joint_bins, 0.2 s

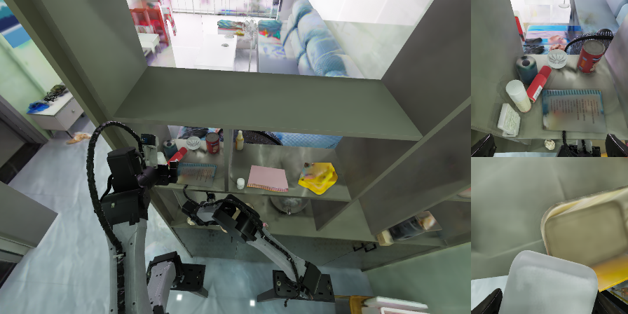R joints 61 156 102 -35 27 61, 291 132 142, 41 -21 -89, -6 -98 20, 73. L joints 19 51 66 -48 15 9, 274 276 619, 85 1 -52, 1 -100 0, 93. Camera -81 31 1127, 62 1 -79, 6 -100 3

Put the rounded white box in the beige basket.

122 115 99 150 133 93 114 128 128 128 128 128 128 255
